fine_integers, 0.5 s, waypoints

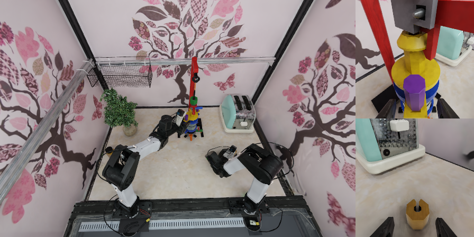R 289 -285 48, 69 -68 -27, -70 -71 -1, 50. L 428 8 212, 68 -68 -26, -72 -70 -4, 48. Camera -127 63 894, 65 -1 -76, -3 -100 -1
28879,-28465,4797,20255,-8414,15485,4974,42757,763,21195,20108,-8909,15626,4809

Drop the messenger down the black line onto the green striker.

31039,-30508,2895,20364,-8322,15804,5102,42781,747,21298,20033,-8913,15682,4866
